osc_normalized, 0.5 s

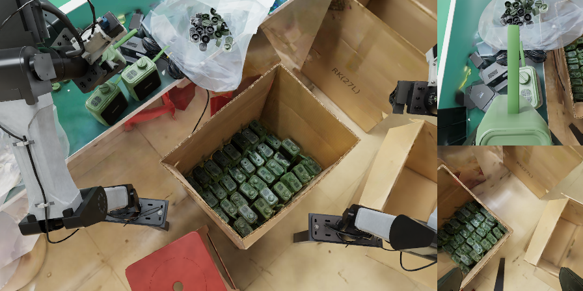R 269 -364 880, 49 -4 -87, -1 -100 4, 92. L 261 314 962, 65 -24 -72, -64 -68 -36, 48. Camera -99 47 1487, 34 3 -94, 9 -100 0

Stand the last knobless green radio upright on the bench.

[0.003, 0.001, 0.000, 0.002, -0.007, 0.000, -1.00, 0.106, 0.361, -0.036, 0.050, 0.022, 0.178, 0.35]
